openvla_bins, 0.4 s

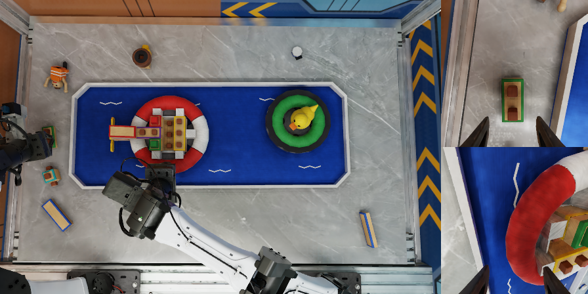R -142 73 784, 1 -28 96, 0 -96 -28, 57. L -491 -17 806, -6 -27 96, 99 -16 2, 53. Camera 860, 1 -10 -100

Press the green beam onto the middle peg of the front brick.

126 131 126 127 127 127 154 128 129 127 127 129 128 145
